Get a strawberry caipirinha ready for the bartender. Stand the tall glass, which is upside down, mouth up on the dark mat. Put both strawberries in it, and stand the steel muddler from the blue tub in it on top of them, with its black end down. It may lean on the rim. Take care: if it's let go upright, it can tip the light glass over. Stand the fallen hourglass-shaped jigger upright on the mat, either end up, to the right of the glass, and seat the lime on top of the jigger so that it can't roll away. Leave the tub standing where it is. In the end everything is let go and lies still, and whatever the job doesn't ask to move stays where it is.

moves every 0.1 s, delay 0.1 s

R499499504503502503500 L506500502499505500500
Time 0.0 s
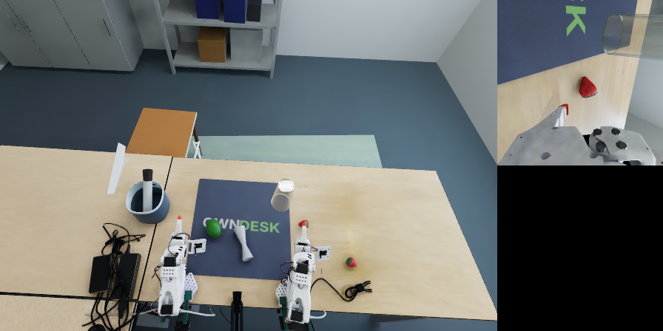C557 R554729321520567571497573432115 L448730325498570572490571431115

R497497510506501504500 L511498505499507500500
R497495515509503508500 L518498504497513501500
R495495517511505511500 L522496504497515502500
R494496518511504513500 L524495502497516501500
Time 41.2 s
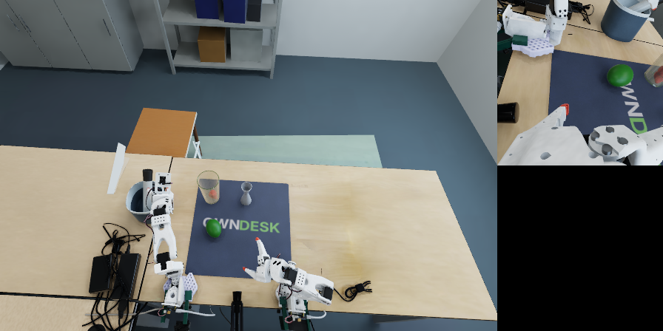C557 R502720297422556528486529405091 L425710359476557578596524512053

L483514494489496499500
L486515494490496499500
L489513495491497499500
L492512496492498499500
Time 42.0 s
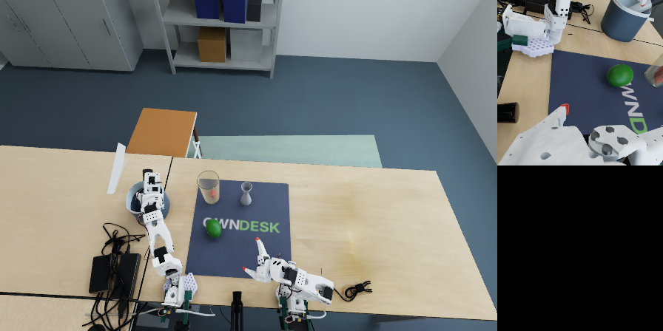C557 R502720297422556528486529405091 L417715357471567568595526516053

L497515497494499499500
L498513498494500499500
L499511498495500499500
L500510498496500498500
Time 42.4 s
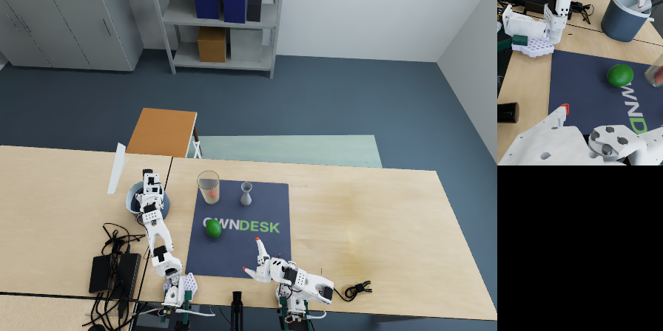C557 R502720297422556528486529405091 L416716357470569566595526515053

L500508498496500498500
L500508498497500499500
L500509498497500499500
L501506499497500499500
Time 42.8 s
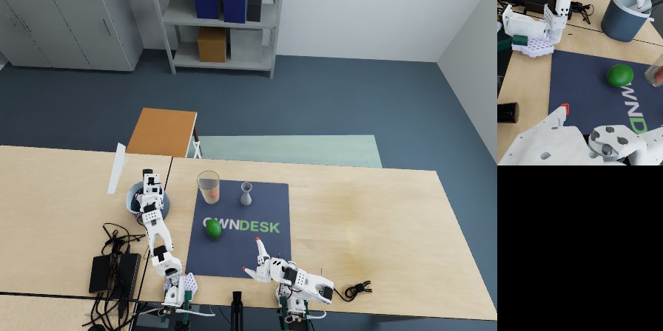C557 R502720297422556528486529405091 L416717356471570565595526515053

L500503500
hold
hold
hold
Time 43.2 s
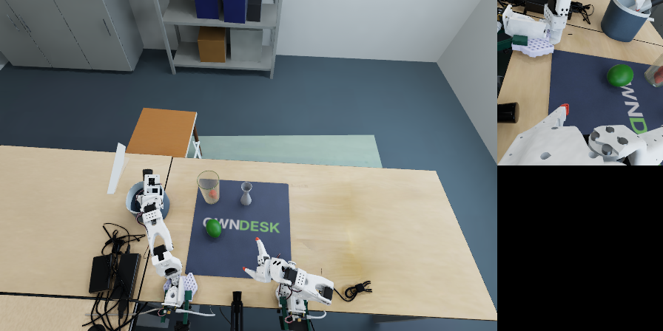C557 R502720297422556528486529405091 L416718356471571564596525515053

R495502505499502498500 L498506504
R490504509499503497500 L495511508
R487508512498504494500 L492512511500499500500
R485507514498504494500 L490511513
R484508517498505493500 L492509510501499500495
